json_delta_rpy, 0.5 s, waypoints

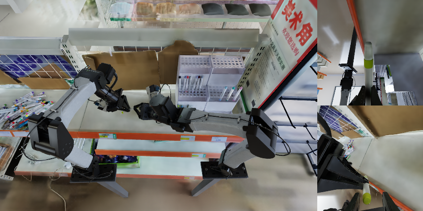R 228 84 220, 54 72 -43, 36 -66 -66, 33. L 237 137 199, -7 -54 -84, 99 -12 0, 9. Camera -195 -2 888, 54 0 -84, -2 -100 -1

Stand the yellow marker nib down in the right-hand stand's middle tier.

{"right": {"position": {"x": 3.8, "y": 7.3, "z": 8.4}, "rotation": {"roll": 1.5, "pitch": -0.1, "yaw": -0.6}, "grip": 0.37}, "left": {"position": {"x": -0.9, "y": -5.2, "z": 8.8}, "rotation": {"roll": -1.6, "pitch": -1.3, "yaw": -0.8}, "grip": 0.00}}
